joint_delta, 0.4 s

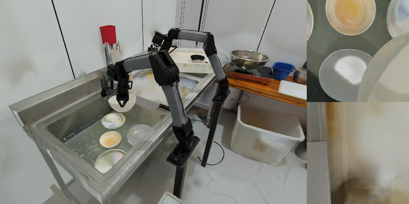R joints 30 121 128 -72 3 33, 431 -67 281, 38 18 -91, -2 -98 -20, 62. L joints -2 112 94 -62 -3 -48, 410 310 170, 15 5 -99, 71 -70 8, 7. Camera -193 848 707, 48 -68 -55, -82 -58 0

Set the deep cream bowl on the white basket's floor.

R504510506510502507499 L417469573462549576493
